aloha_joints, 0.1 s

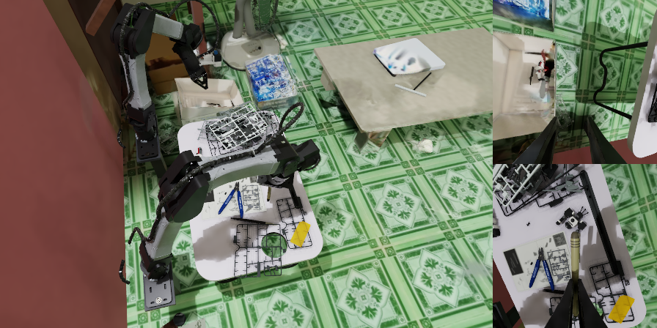R joints 15 116 99 -68 -20 -53, 382 -88 373, 0 35 -94, 93 -34 -13, 8. L joints 51 103 62 -46 23 41, 249 449 291, 33 -22 -92, 11 -96 27, 41. Camera 199 -537 1223, 12 52 -85, 98 -22 0
[0.886, 1.805, 1.079, -0.810, 0.407, 0.719, 0.44, 0.260, 2.021, 1.733, -1.182, -0.347, -0.920, 0.09]

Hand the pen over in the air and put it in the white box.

[0.842, 1.722, 1.029, -0.916, 0.513, 0.660, 0.45, 0.293, 2.027, 1.801, -1.246, -0.463, -0.719, 0.03]
